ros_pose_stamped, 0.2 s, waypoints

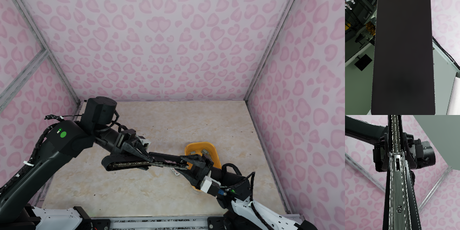R 128 -85 356, 12 86 49, 62 -45 65, 38. L 91 11 447, -52 -85 -12, 56 -45 69, 23. Camera -116 -56 890, 64 -1 -77, -2 -100 0
right_pose: {position: {x: 0.1284, y: -0.0853, z: 0.3555}, orientation: {x: -0.213, y: -0.458, z: -0.824, w: 0.255}}
right_gripper: {position: 0.0380}
left_pose: {position: {x: 0.0905, y: 0.0112, z: 0.4473}, orientation: {x: 0.744, y: 0.092, z: -0.412, w: 0.518}}
left_gripper: {position: 0.0232}

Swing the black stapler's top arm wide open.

right_pose: {position: {x: 0.1280, y: -0.0852, z: 0.3563}, orientation: {x: -0.215, y: -0.458, z: -0.822, w: 0.263}}
right_gripper: {position: 0.0000}
left_pose: {position: {x: 0.0925, y: 0.0102, z: 0.4454}, orientation: {x: 0.748, y: 0.096, z: -0.402, w: 0.519}}
left_gripper: {position: 0.0000}
